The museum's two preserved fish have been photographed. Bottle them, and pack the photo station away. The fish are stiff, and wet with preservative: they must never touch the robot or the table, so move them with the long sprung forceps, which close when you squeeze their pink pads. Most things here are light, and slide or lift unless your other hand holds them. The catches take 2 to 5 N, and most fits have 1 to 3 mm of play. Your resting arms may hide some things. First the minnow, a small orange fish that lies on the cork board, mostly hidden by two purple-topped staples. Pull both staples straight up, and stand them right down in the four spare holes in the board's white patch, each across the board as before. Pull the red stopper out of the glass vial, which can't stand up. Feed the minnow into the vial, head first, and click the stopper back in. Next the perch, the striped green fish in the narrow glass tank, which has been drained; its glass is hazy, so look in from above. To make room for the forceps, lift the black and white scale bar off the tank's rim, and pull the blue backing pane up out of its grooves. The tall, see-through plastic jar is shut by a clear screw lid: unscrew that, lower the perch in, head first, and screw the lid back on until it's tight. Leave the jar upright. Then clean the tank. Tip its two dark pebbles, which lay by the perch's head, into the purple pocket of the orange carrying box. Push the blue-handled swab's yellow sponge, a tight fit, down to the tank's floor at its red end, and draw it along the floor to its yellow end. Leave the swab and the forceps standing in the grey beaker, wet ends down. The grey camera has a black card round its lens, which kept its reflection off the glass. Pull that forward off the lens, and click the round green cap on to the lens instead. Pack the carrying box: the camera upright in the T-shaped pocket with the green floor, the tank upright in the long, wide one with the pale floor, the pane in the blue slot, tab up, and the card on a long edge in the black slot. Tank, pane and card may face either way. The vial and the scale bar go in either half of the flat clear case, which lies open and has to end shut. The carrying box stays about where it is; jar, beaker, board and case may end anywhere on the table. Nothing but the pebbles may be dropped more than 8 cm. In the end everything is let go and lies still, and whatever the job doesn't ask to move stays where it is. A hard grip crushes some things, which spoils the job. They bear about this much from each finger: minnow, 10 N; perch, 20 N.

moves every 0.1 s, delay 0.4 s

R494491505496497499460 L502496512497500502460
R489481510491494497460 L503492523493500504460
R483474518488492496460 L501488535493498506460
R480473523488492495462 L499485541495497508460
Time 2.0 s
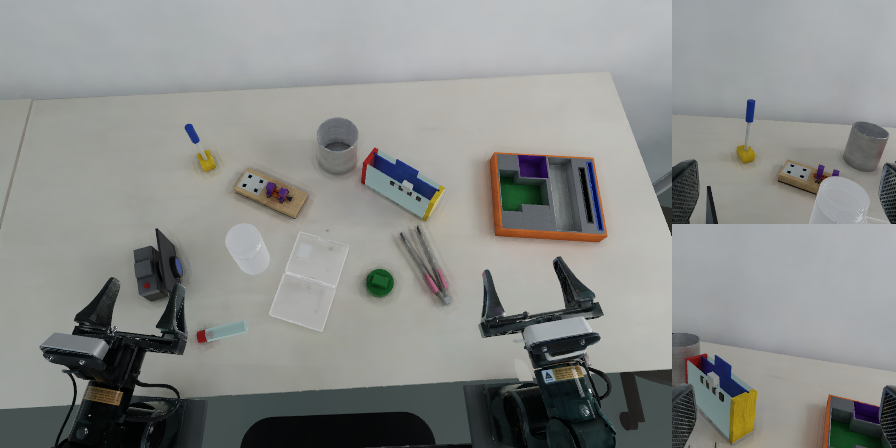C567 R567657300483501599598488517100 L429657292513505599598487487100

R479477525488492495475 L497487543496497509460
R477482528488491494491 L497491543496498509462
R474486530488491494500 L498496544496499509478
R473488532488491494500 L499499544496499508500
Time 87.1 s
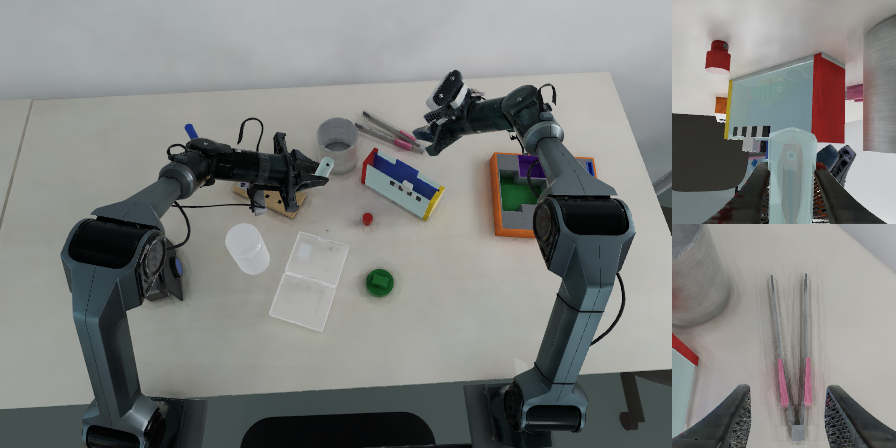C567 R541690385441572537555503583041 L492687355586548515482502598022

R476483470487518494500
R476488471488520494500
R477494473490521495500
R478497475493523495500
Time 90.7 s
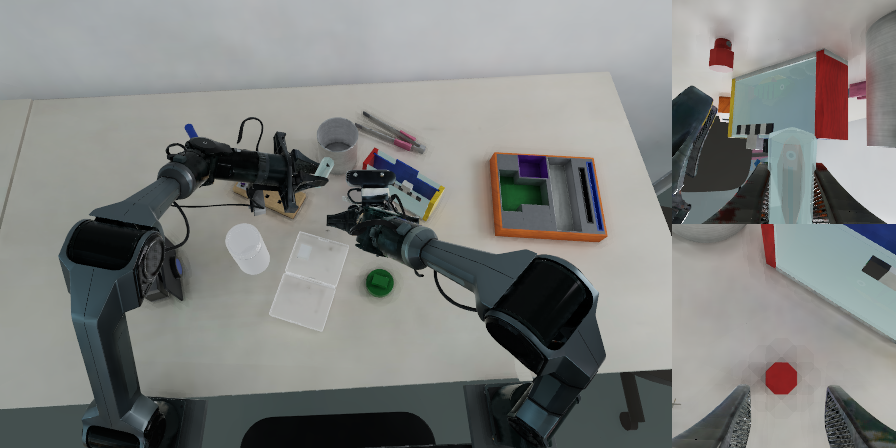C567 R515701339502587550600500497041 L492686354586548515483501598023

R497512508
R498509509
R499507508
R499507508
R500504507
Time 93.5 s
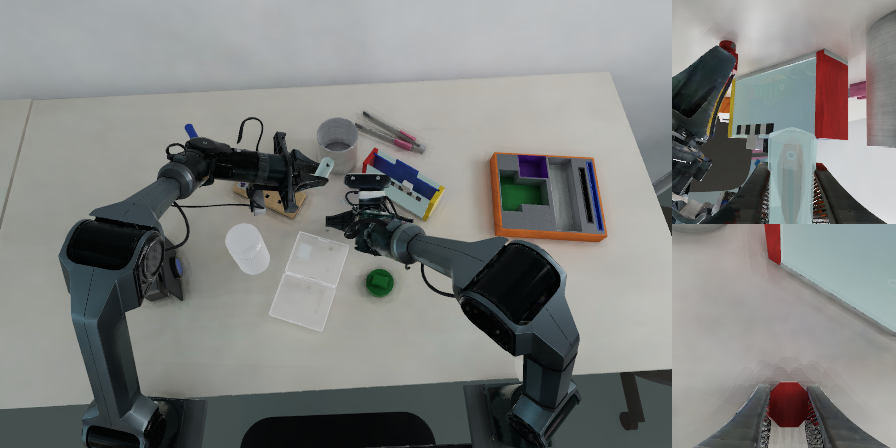C567 R514710343501586550600500498020 L492686354586548515483501598023

R483436515509495502490
R482435519510494501490
R482435521510494501490
R481437519510494502490
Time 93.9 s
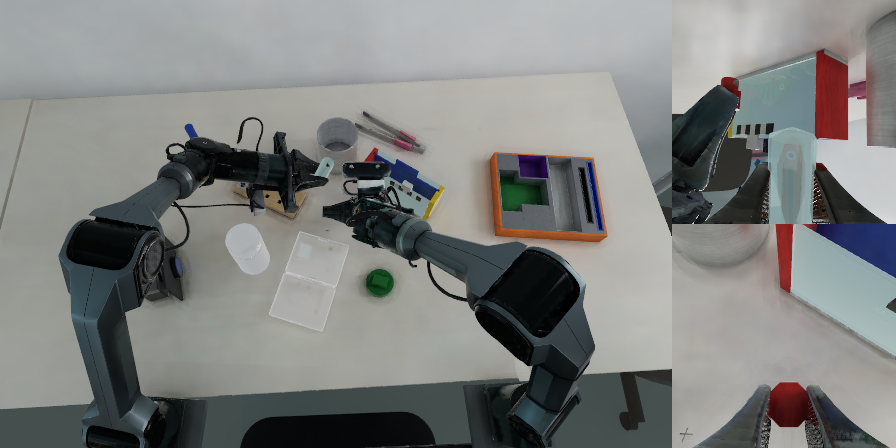C567 R512699345499585553600502498020 L492686354586548515483501598023

R478439517510494503490
R481458511507495503490
R485476505505496502490
R489490500502498501490
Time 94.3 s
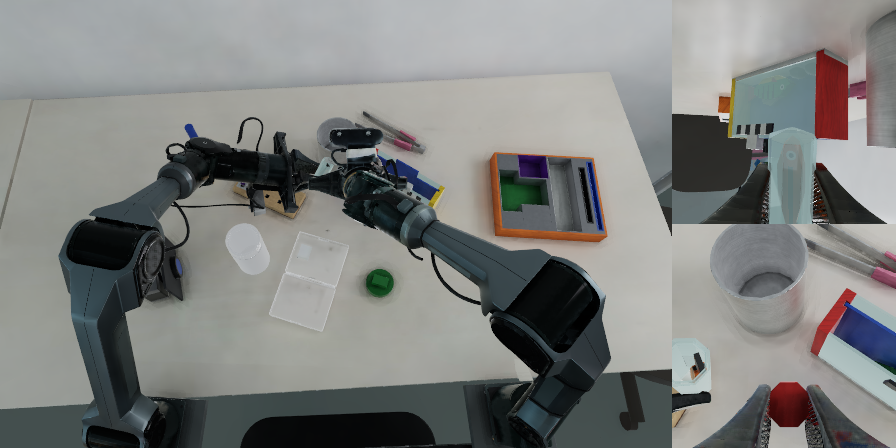C567 R505679352493578562600505504020 L492686354586548515483501598023

R493496499
R494501499
R496507499
R496511499500499500490
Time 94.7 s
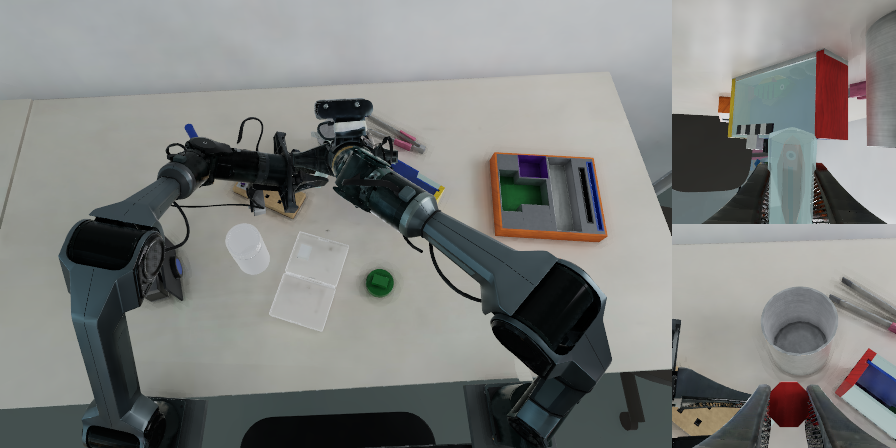C567 R499665356487573567599509510020 L492686354586548515483501598023

R496510499
R497508499
R497505499
R497504499
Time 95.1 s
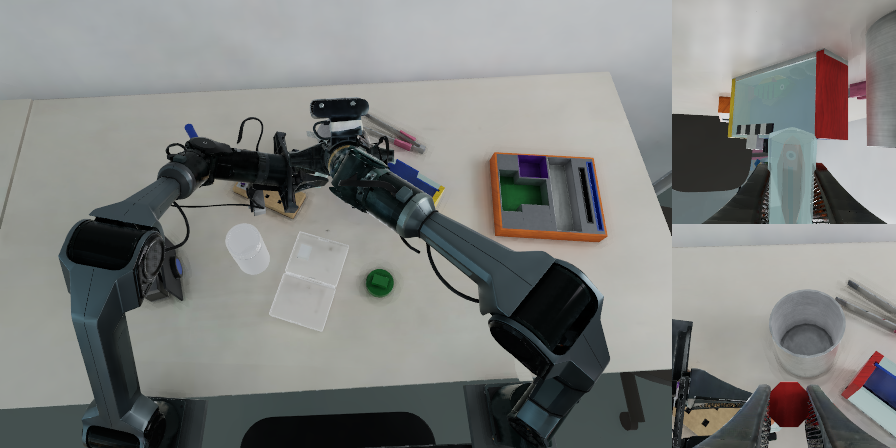C567 R498665356486573567599509511020 L492686354586548515483501598023

R498504500
R498504500
R498503500
R499502499
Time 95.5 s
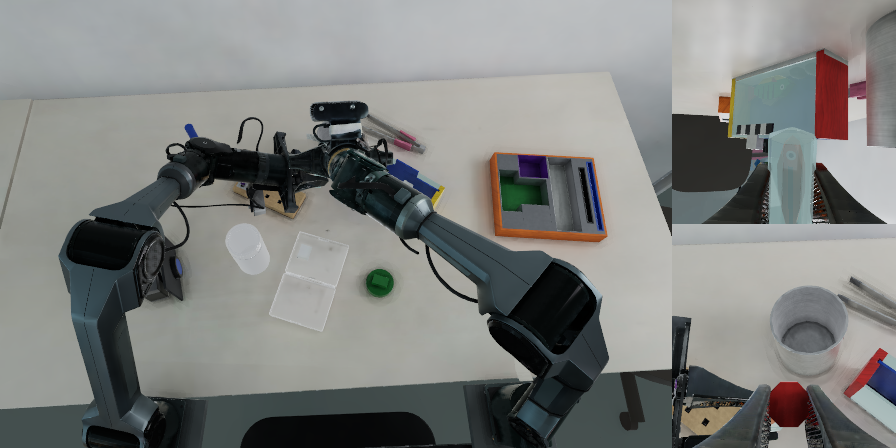C567 R497666356486573567599510511020 L492686354586548515483501598023

hold
hold
hold
hold
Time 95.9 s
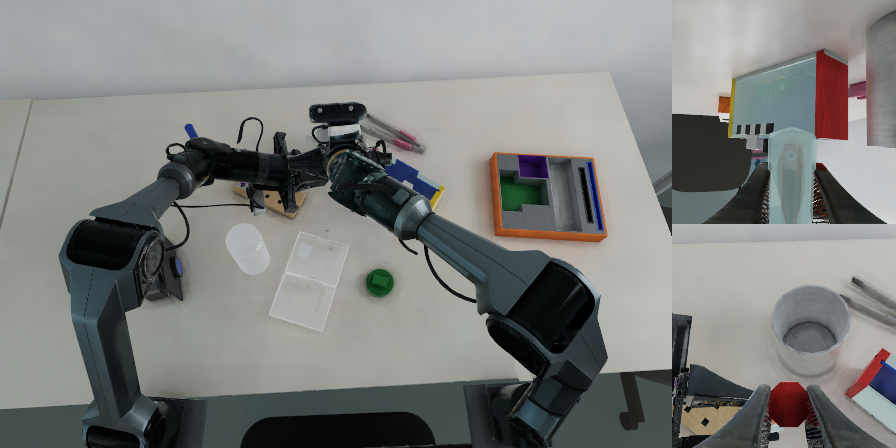C567 R497667356485572568599509511020 L492686354586548515483501598023

R499501499501500499490
R499503497502501498490
R498506497
R498508498
R499509499
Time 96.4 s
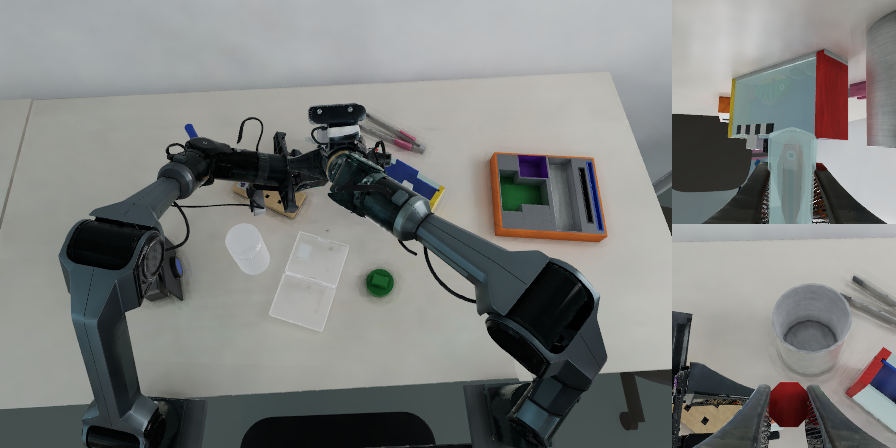C567 R497668356486572568599509512020 L492686354586548515483501598023

R500510498
R497507500
R494504503
R497502500
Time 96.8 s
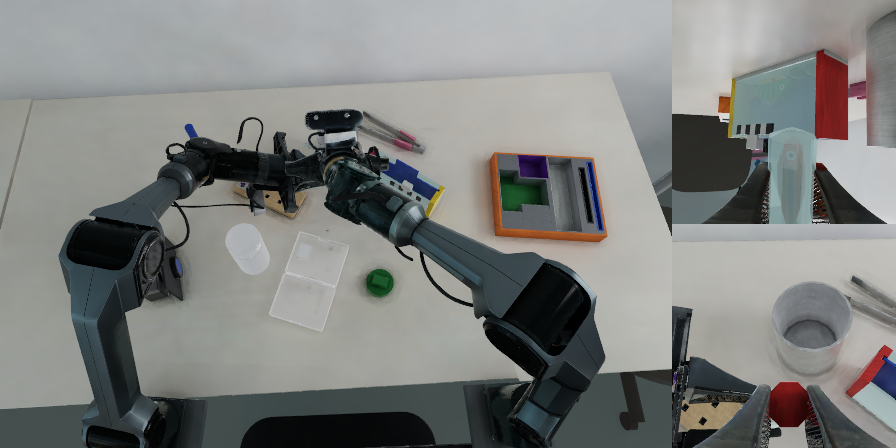C567 R496669355487571569599507511020 L492686354586548515483501598023

R501501497
R499500497499500501490
R496499498498499501490
R497498497497499502490
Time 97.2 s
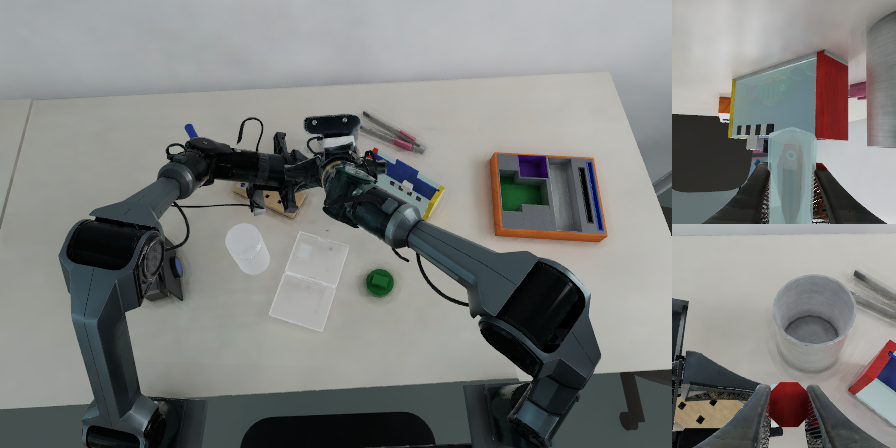C567 R496672355487571569599507511020 L492686354586548514483501599023

R499498496496499504490
R500499498491498507490
R500499499487497511490
R500500500484496514490
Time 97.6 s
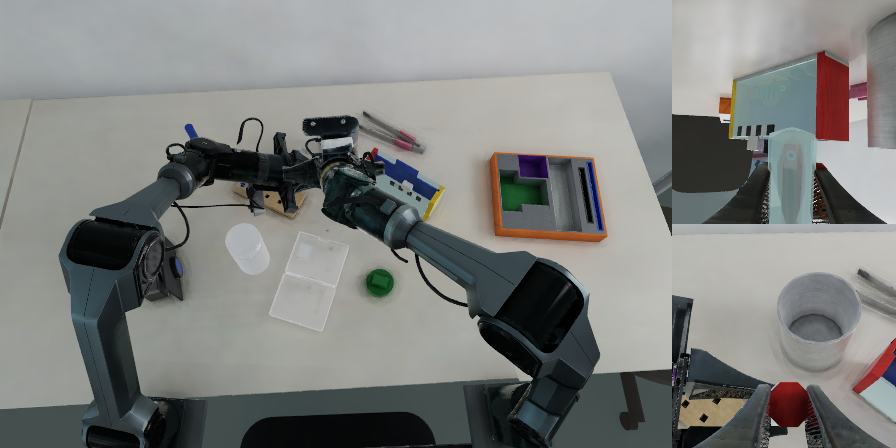C567 R495672354486572568599508512020 L492686354586549514483501599023

R500501501484495515490
R500504502487496512490
R500505502489496509490
R498508502494498505490
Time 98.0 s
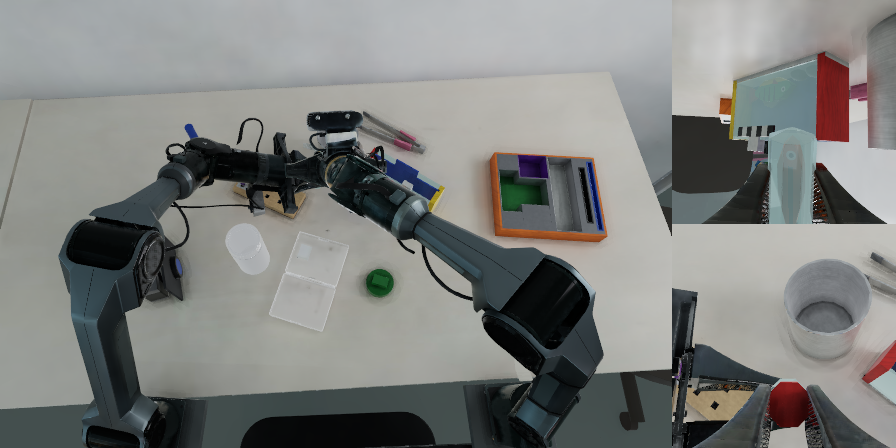C567 R495672354480577561598516513020 L492686354586549514483501599023

R497510500496498503490
R497509500
R496510500
R496512499
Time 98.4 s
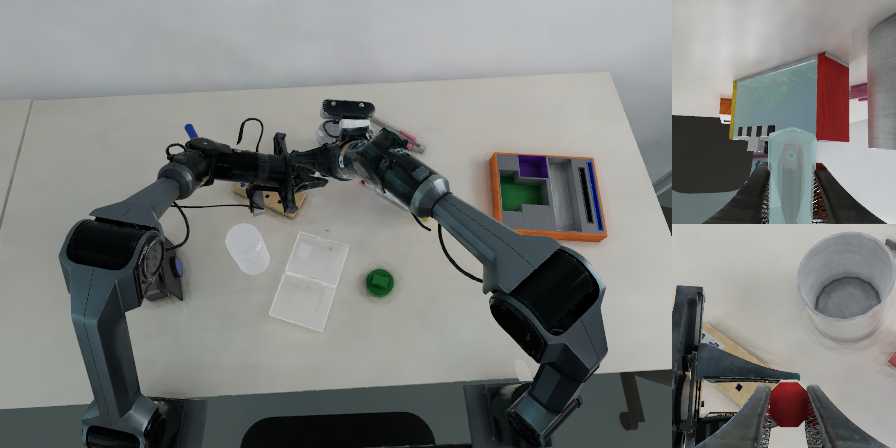C567 R495674355467581548594530513020 L492686354586549514483501599023

R497515499 L502499499
R496517498 L502499499
R497517498 L503498498
R497515497 L503497497
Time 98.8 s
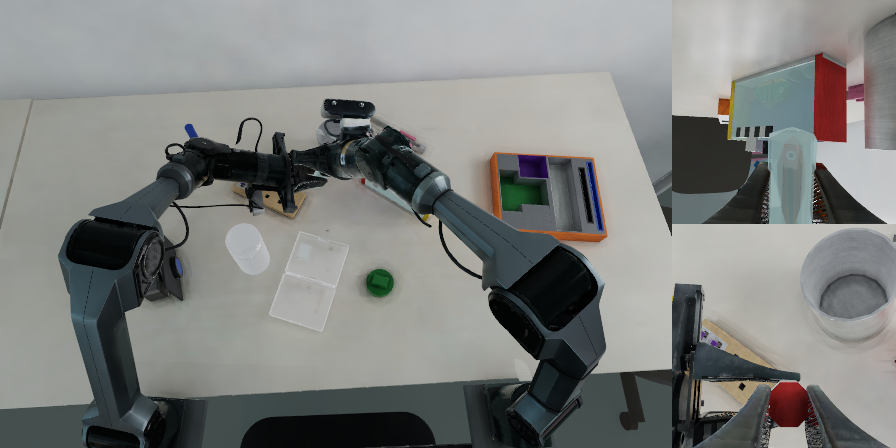C567 R494674355466581548594532514020 L491686354586549515482501598023

R498514497 L503496497
R498514496 L503496497
R498514496 L503497497
R498514496497500499490 L503497497
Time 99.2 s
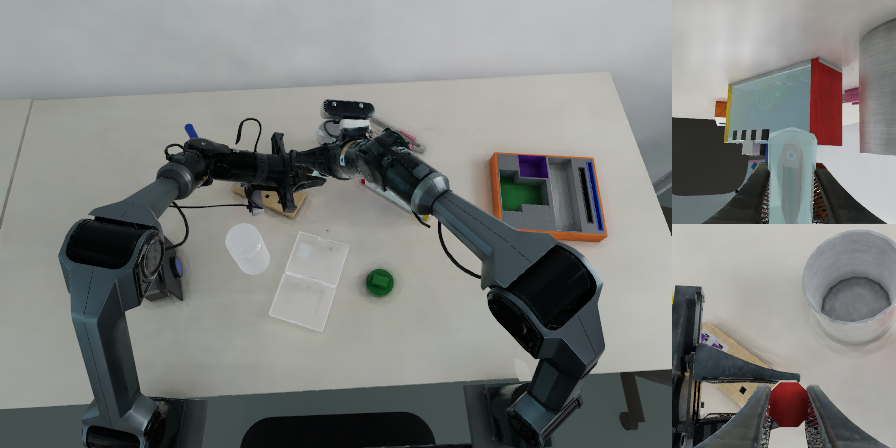C567 R494675356465580548594532514020 L491687355586549515482501598023

R498514496497500499490 L503497497
R498514496497500499490 L503497498
R500508497497500499490 L503497498
R502503497497500499490 L502497498
R504499497497500499490 L502497498
R505494497497500499490 L502498498
R504495498 L500498499
R502497499
L498501502
L498502502
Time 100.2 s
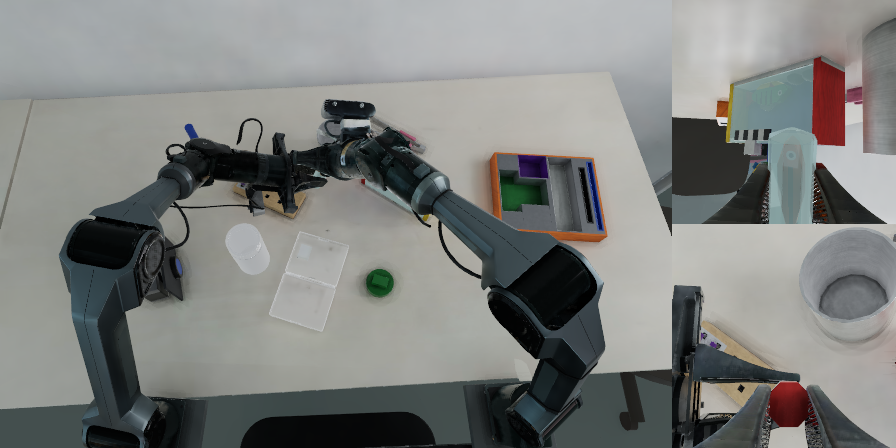C567 R495675355466581548594532514020 L492687354586549515482501598023

R501499501499500501520 L498502502
R500500501499500500520 L498502502
R500500501500500500516 L498502502
L494507506500497502490
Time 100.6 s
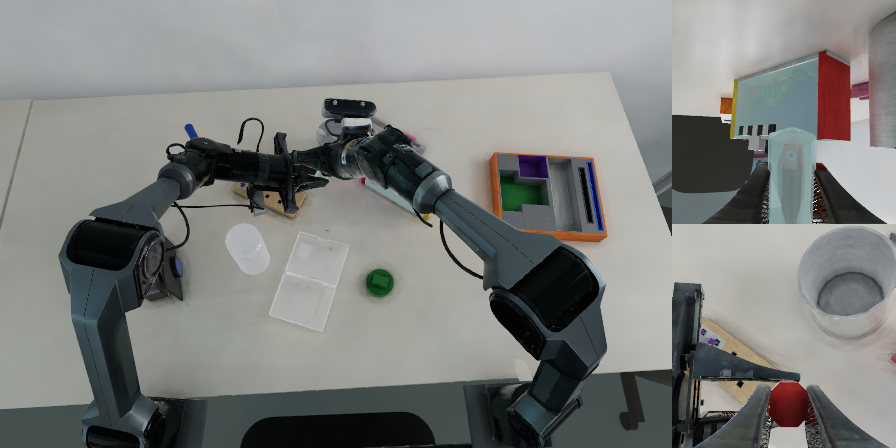C567 R495674355466582547594531514020 L492686354586549514483501599023

L492510507500497503490
L493510507500497503490
L494509505500497502490
L495508504
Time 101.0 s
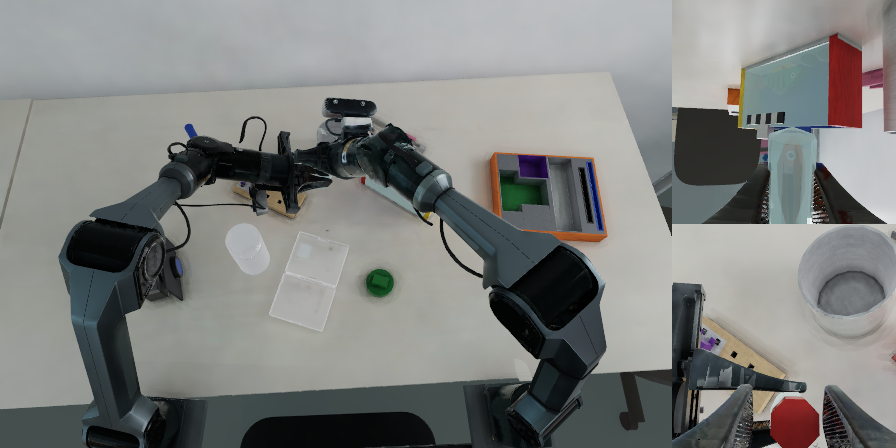C567 R495674355466582546594531514039 L494684352588546512486501599023

L496507502
L498505500
L500503499
L500501498
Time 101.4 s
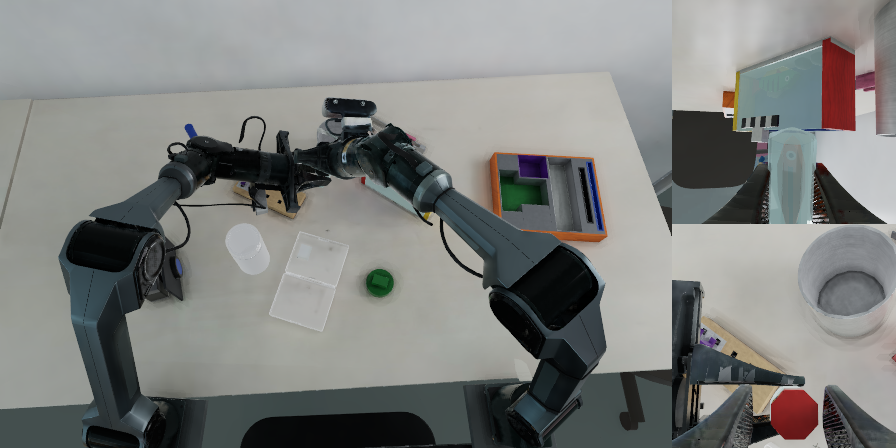C567 R495674355466582546594531514039 L493684353587547514484500599023

hold
hold
hold
hold
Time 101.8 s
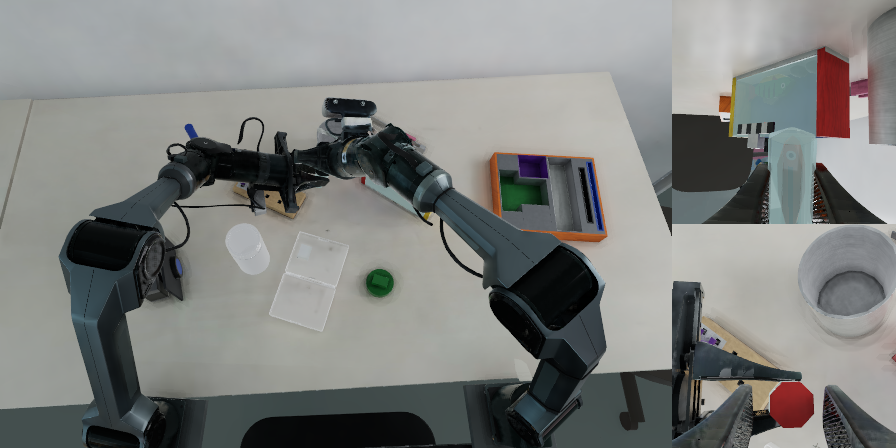C567 R495674355466582546594531514039 L492686354586548514483501599023

R502493496 L501506493503504500490
R505488492 L502513486507508501490
R509479487 L504518478511513501490
R512471482 L505520474514517501490
R509479485 L507518471515519500490
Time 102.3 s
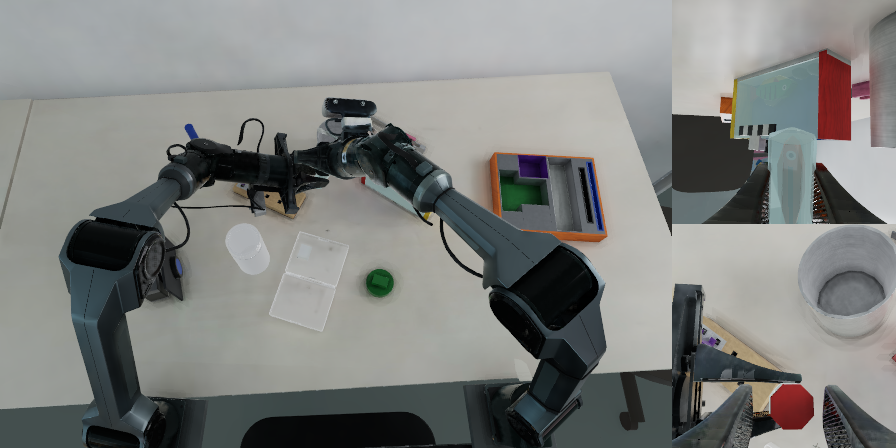C567 R495674355466582546594531514039 L492686353586548514484500599023

R505489490 L510515469515520500490
R503498495 L510512470516520500490
R503501496 L510509471516520500490
R502501496 L510507471516520500490
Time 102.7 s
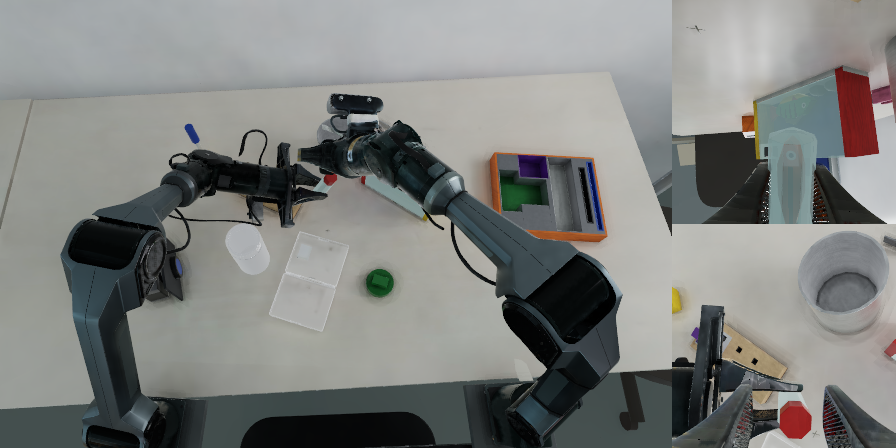C567 R497667352465581547594532514039 L492692348586550510496488599023

R502501496 L509507471516520500490
R502500497 L509506471516521500490
R501499499 L509503471516521500490
L508501472516521500490
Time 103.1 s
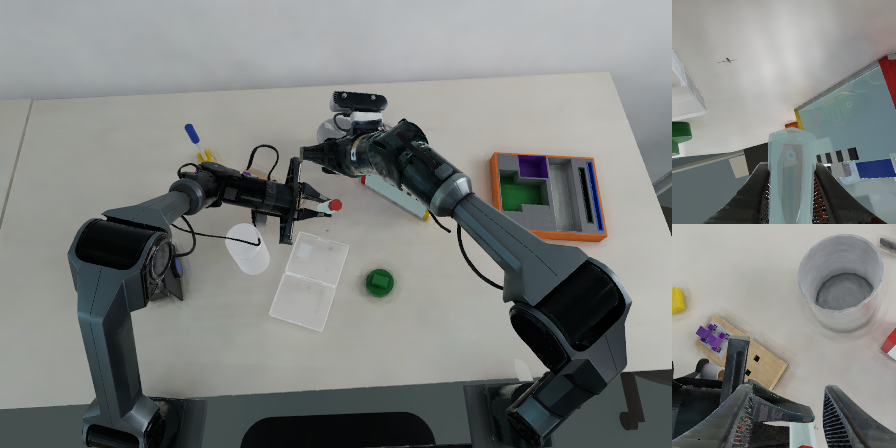C567 R498666351465581547594532513039 L495696340586550502515470594023

L508500472516521500490
L507499473517522500490
L507499474517522500490
L506499475516522501490
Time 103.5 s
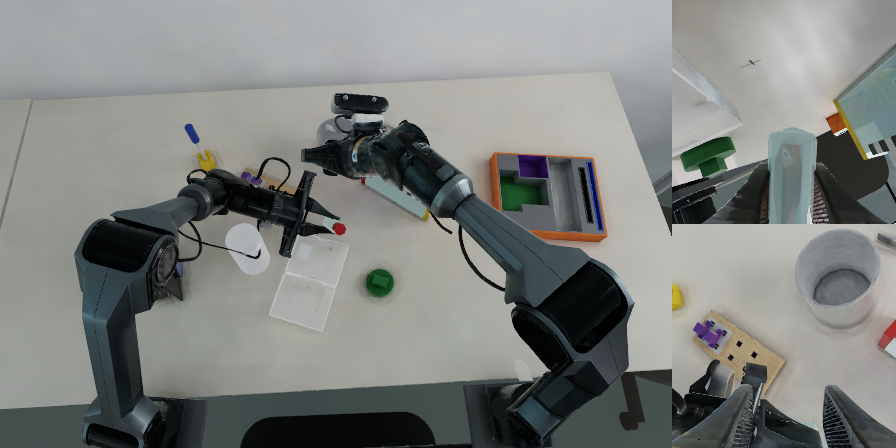C567 R498666351466582546594532513039 L497699333585552494534455583023

L505499475516521501490
L504499475516521501490
L503498476516521501490
L503499478516521501490
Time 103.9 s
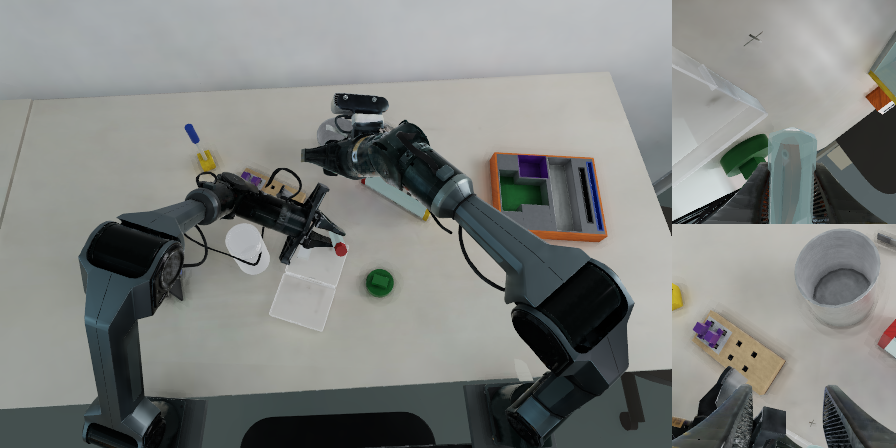C567 R498666351466582546594532513039 L499700326582556486550442564023

L502500479516521501490
L501500479516521502490
L500500480517521502490
L499501481517521502490
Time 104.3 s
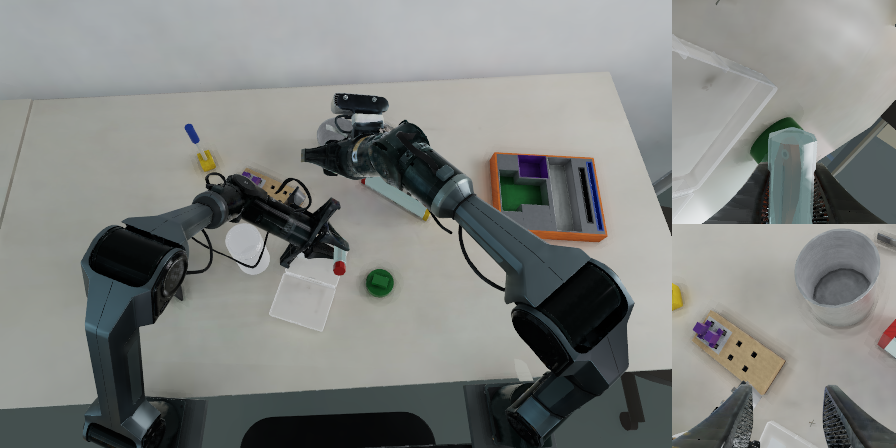C567 R498666351466582546594532513039 L501701320577560479562434541023

L498501483517521502490
L497501484516520502490
L497501485516520502490
L496501485516520502490
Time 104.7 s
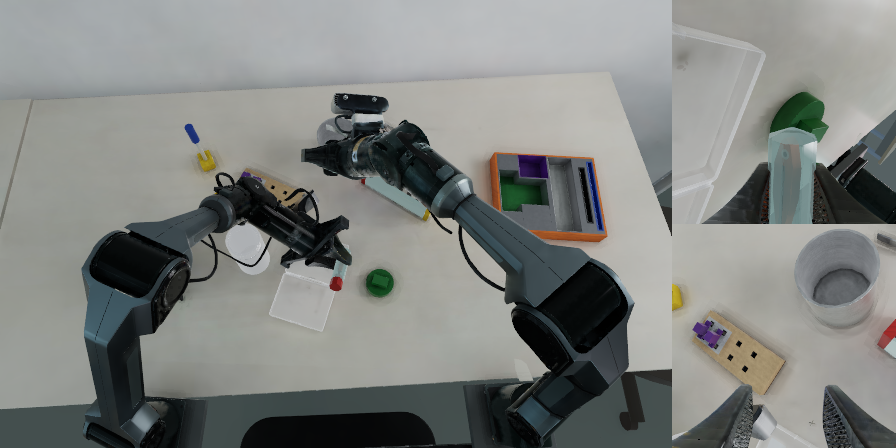C567 R499666351466582546594532513039 L501701314571565473570430515023

L495501486517521502490
L495501487517521502490
L494501487516521502490
L494501488516521503490
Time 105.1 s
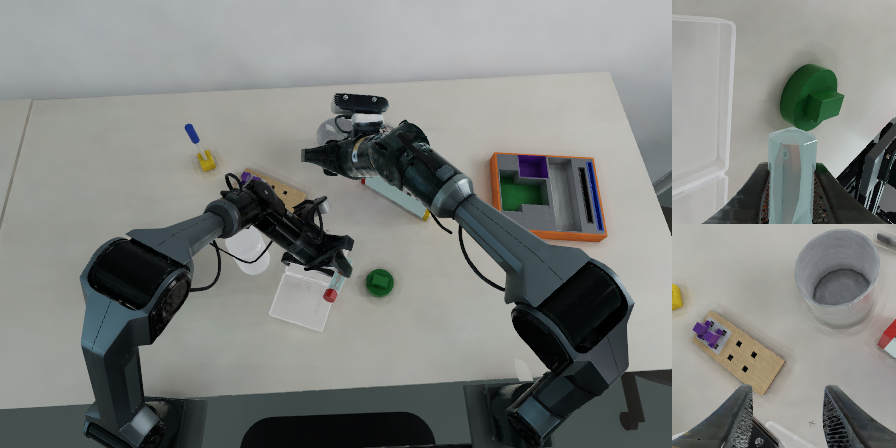C567 R499666351466582546594532513039 L501701309564571470571431488023

L493501489516521503490
L493501490516521502490
L492501491516521502490
L492501492516521502490
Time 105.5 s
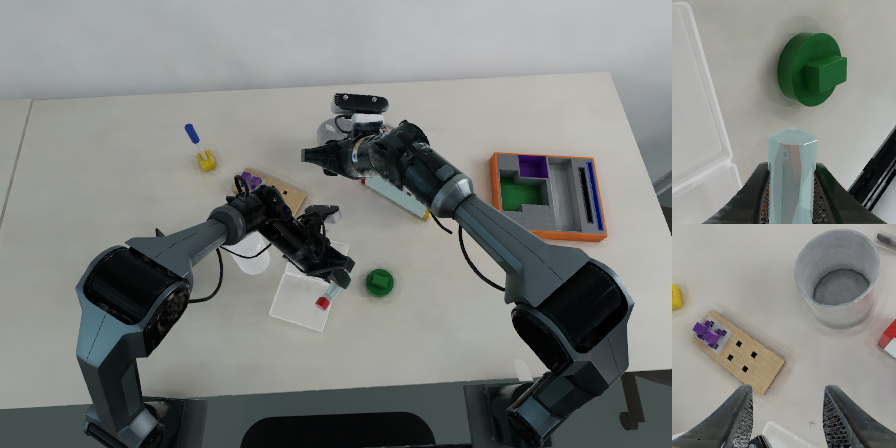C567 R499666351466582546594532513039 L500701305555577470567437461023

L491501492516521503490
L491501493515521503490
L491501493515522503490
L490501494515522502490
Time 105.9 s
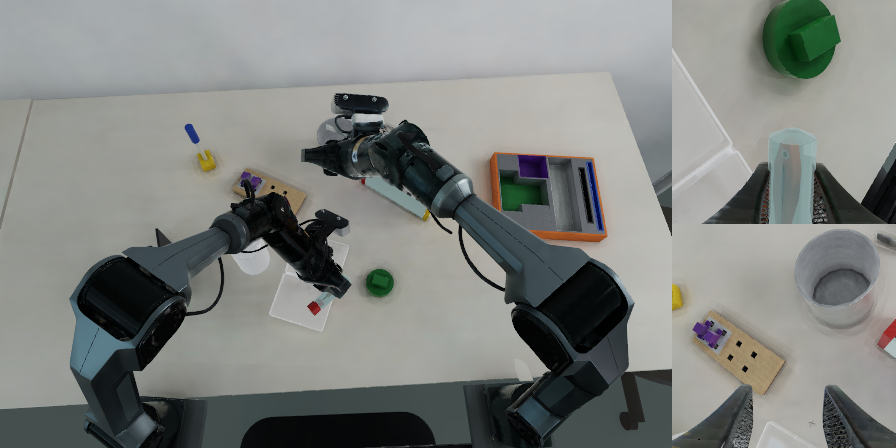C567 R499666351466582546594532513039 L498702302547583471557446438023

L490501495515522502490
L489501496515522502490
L490500496515522503490
L489500496515522503490
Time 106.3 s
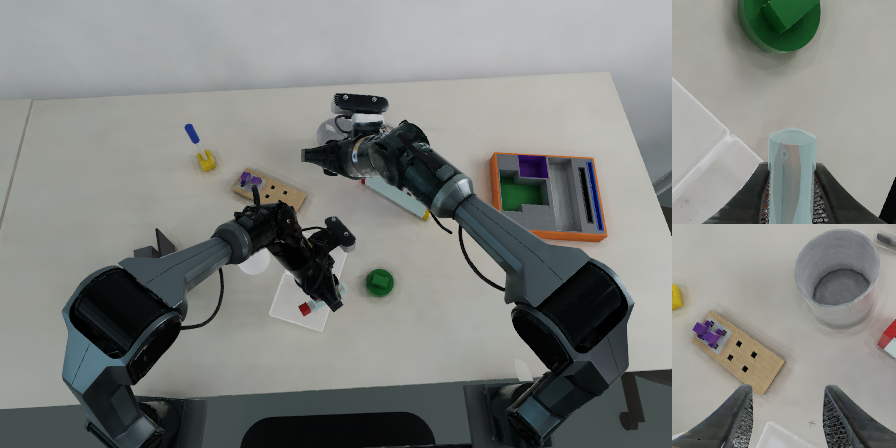C567 R499666351466582546594532513039 L495702299538589475542459419023

L489501496514522503490
L489501497514522503490
L488502498514522503490
L489502498513522503490
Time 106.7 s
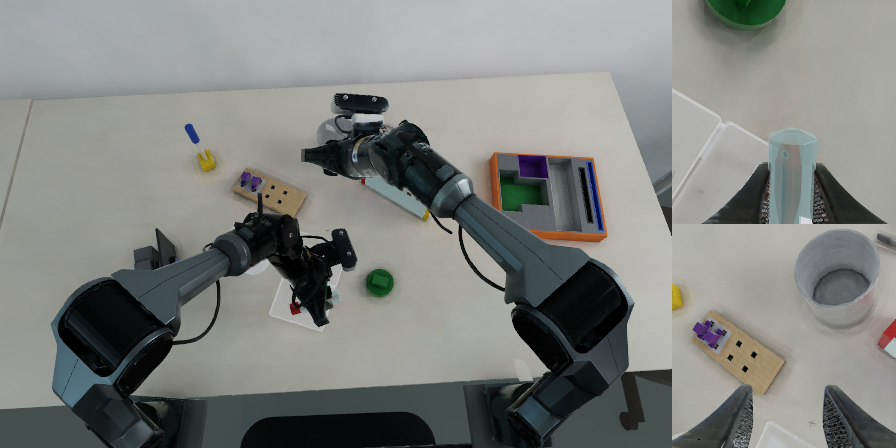C567 R499666351466582546594532513039 L492702297530593479522472407023

L489502499512520503490
L492501499509516502490
L493502499508514502490
L493503499507513502490
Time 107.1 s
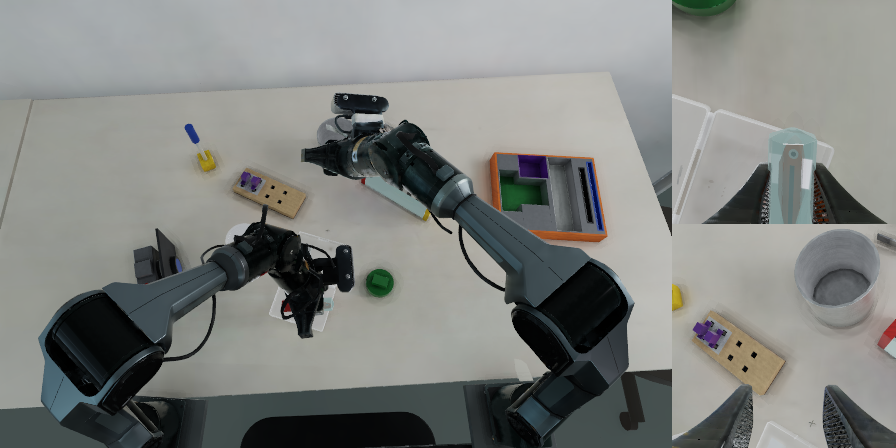C567 R499666351466582546594532513039 L488702295523596485500485401023

L493504499507513502490
L494503500507512502490
L497501501505508501490
L499500502504505500490
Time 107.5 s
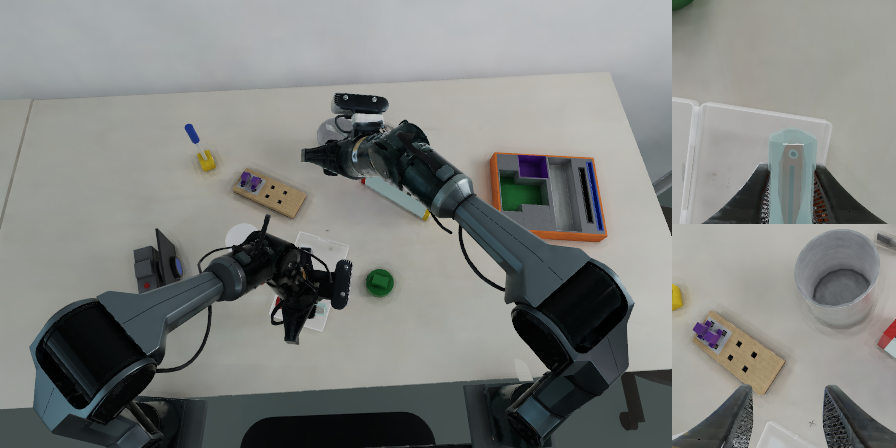C567 R498666351466582546594532513039 L486703294518598490483493402023

L500499502502502500490
hold
hold
hold
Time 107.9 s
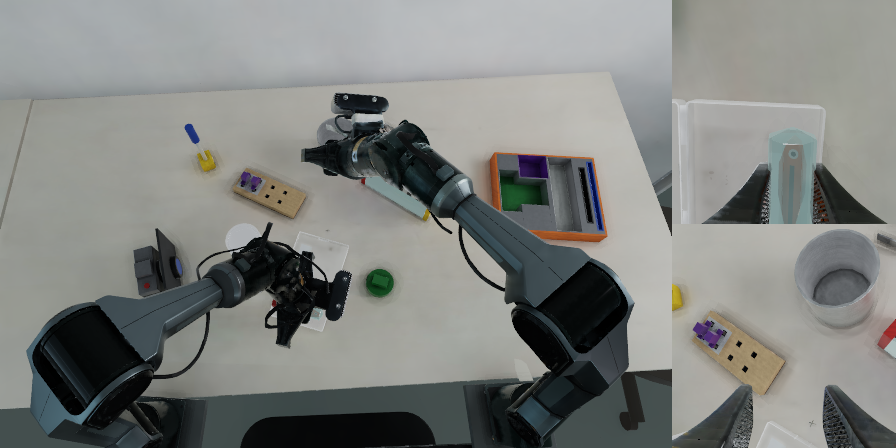C567 R499666351466582546594532513039 L484704294516598492474496404023

hold
hold
hold
hold
L501506502
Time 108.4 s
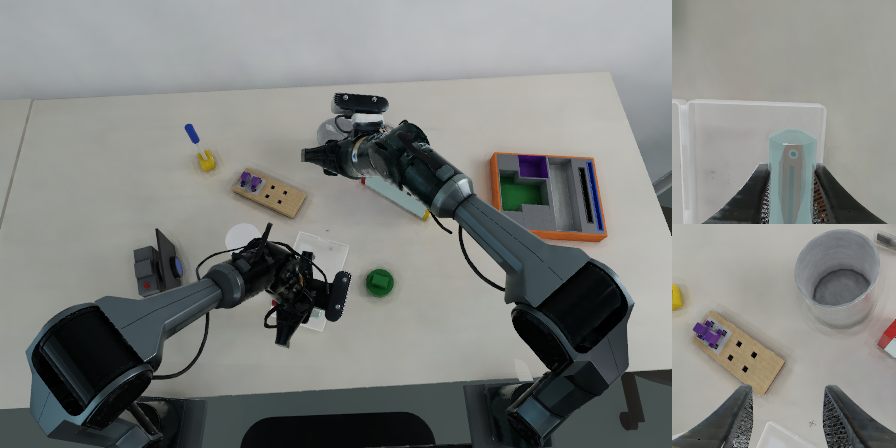C567 R498666351466582546594532513039 L484704294516598493472497404023

L502511503501500500490
L502515503
L501516501
L499515499
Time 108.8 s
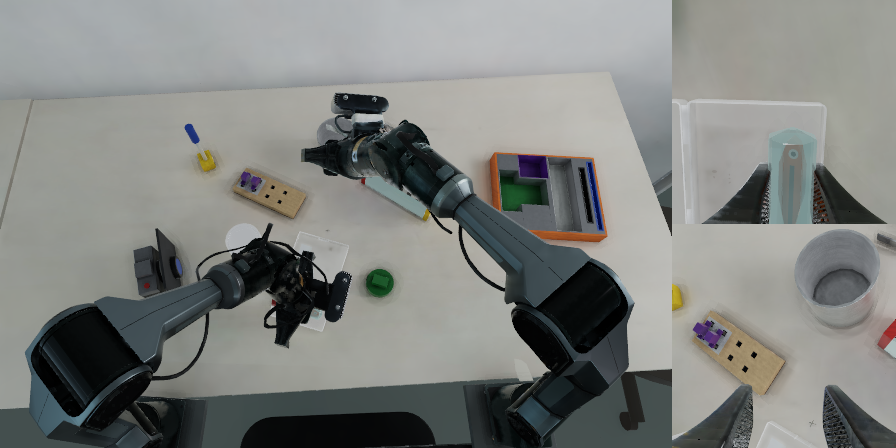C567 R498666351466582546594532513039 L484704294516599493472498404023

L499514498
L499512497
L499512497
L499512496
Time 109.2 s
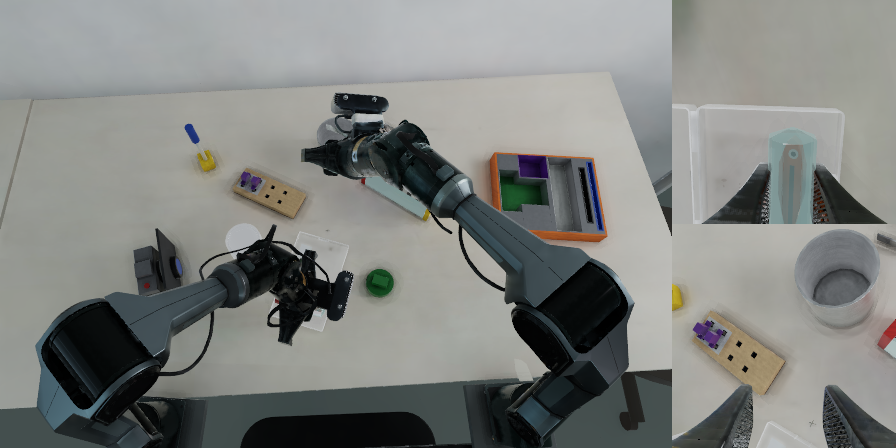C567 R498666351466582546594532513039 L485707296516599496472500404023

L499511497
L499509496
L499506496
L499505496
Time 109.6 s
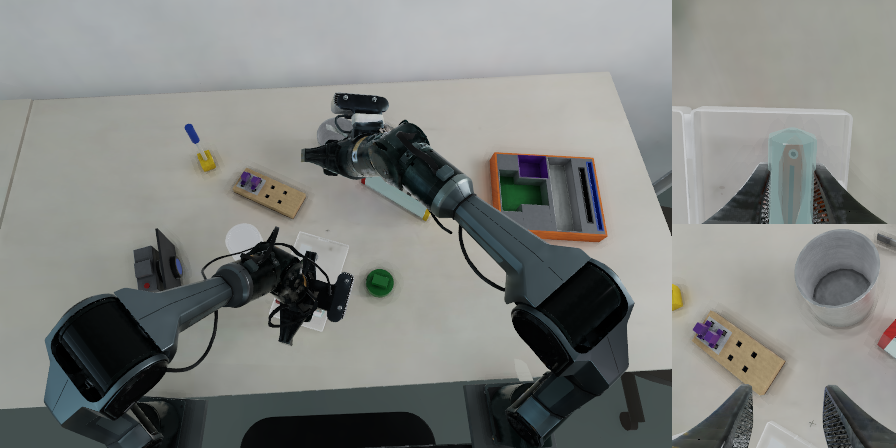C567 R498666351466582546594532513039 L485710296516599496471501404023

L499505496
L499505496498499501514
L499504497499500501507
L499502498
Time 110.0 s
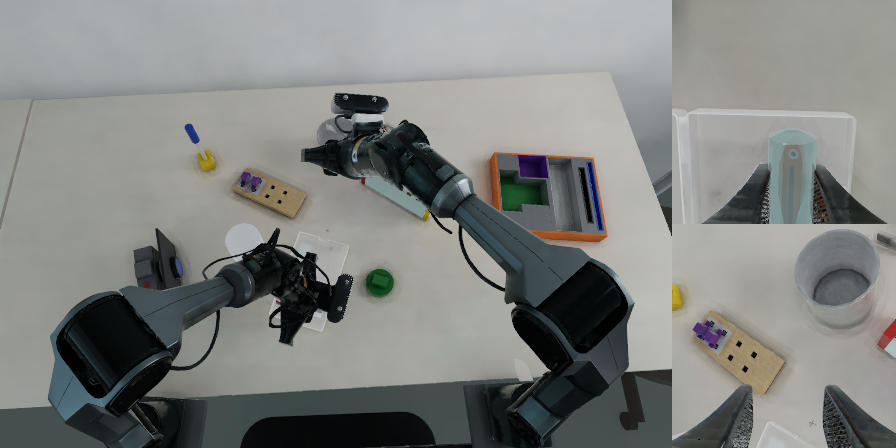C567 R498666351466582546594532513039 L485711296516599496471501404023

hold
hold
hold
hold
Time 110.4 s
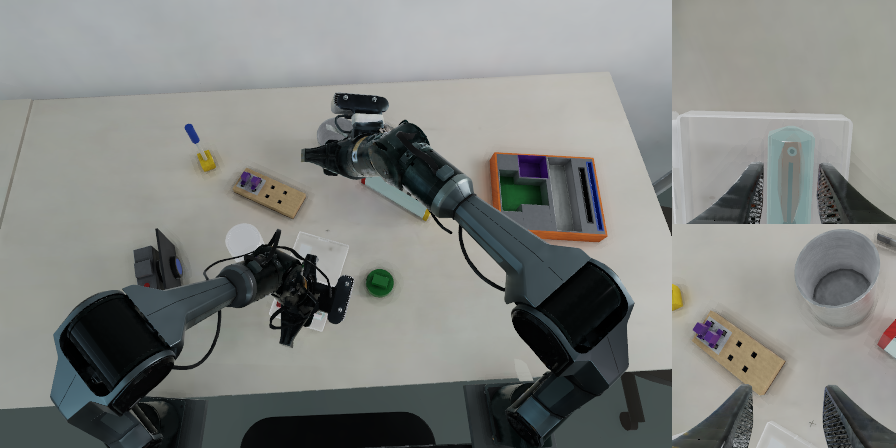C567 R498666351466582546594532513039 L485712295515599495471499404030

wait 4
R513494500501501500500 L498490501500499500500
R526489501503501500500 L497480501
R537486500504501500500 L498471503500498501500
R543486500505502500500 L499466506501497501500
R543486499505502500500 L500465508502496501500
R530490499504501500500 L499474507502497500500
